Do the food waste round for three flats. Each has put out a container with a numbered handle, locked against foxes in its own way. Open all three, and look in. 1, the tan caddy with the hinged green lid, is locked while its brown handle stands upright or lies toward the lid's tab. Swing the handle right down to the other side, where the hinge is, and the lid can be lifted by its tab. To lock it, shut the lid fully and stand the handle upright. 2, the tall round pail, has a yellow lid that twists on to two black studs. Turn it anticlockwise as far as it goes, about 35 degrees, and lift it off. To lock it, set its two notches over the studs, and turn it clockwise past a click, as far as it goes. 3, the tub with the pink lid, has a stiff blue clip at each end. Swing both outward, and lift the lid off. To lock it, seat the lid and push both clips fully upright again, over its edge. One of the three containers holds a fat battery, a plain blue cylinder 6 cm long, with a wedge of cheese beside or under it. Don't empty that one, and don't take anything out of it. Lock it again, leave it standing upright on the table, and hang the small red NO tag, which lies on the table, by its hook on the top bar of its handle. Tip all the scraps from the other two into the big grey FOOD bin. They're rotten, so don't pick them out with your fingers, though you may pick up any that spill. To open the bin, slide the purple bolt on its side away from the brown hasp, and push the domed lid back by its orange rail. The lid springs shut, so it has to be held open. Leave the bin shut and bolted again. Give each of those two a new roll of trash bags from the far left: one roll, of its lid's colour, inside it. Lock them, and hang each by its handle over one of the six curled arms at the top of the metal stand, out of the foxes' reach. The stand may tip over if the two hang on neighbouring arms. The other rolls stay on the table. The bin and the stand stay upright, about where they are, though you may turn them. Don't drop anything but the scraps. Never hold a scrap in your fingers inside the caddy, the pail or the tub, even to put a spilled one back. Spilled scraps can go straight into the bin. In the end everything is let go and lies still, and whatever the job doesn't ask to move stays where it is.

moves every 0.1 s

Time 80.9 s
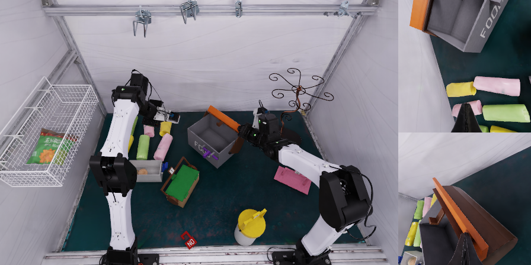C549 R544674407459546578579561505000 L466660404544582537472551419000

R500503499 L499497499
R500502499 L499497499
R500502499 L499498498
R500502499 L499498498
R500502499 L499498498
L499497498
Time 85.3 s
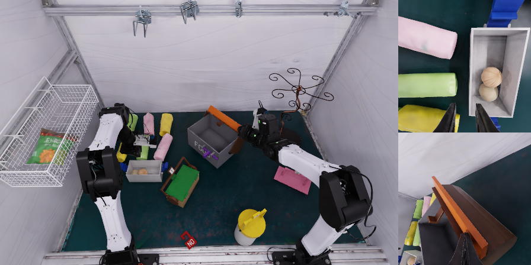C549 R544675406459547578579561505000 L434694384520598504500504400025

L498509496496499500500
L499507497497500499500
L500505497
L500502498
hold
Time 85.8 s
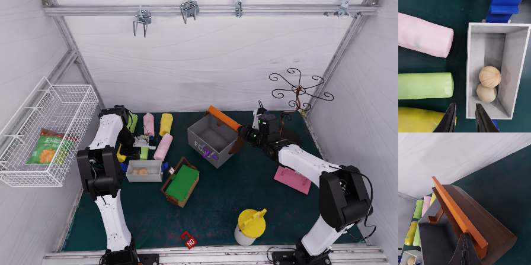C549 R544675406459547578579561505000 L433696384520598501500501400025

hold
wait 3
L502507504502500500500
L503515507503500500500
L504519508504500500500
L504518511505500500500
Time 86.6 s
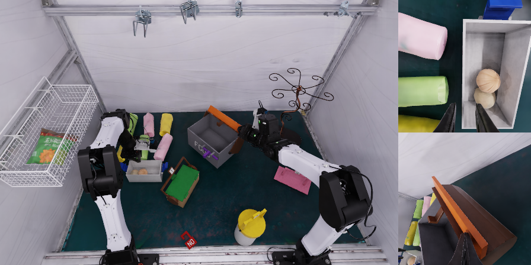C549 R544675406459547578579561505000 L433701382520598498500498400025

L505517512505500501496
L505516513505500501500
L505516508503500500490
L506516504501500500492
L505511504
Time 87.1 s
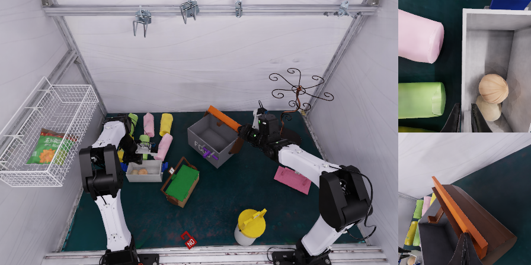C549 R544675406459547578579561505000 L433706382520598499501499400015

L505507506
L505503507
L505502507
L505502506503501500486
L505502506502501500486
